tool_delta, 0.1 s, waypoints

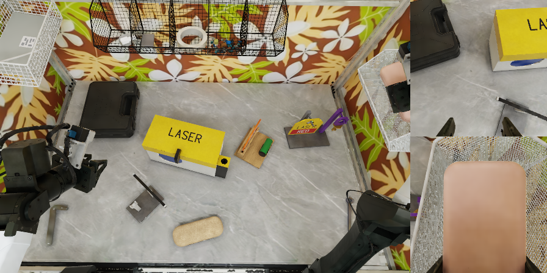R 516 484 375, 38 75 54, 87 -49 7, 67. L -277 595 231, 25 72 65, 94 -1 -35, 44. Camera 834, 1 89 46, 100 -1 0

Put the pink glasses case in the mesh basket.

R507509491497505500494 L500501500500500501499
